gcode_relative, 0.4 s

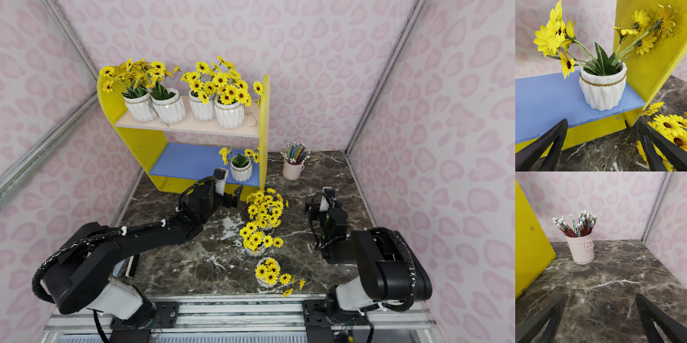R 374 -314 112, 97 -2 -25, -2 -100 -1, 94. L 400 46 186, 87 -41 -27, -42 -91 0, 93. Camera -44 -56 799, 64 -1 -77, -1 -100 0

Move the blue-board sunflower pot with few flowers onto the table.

T2 G91 G1 X59.9 Y-25.5 Z-2.7 A0.0 B0.2 C0.9 S94.2
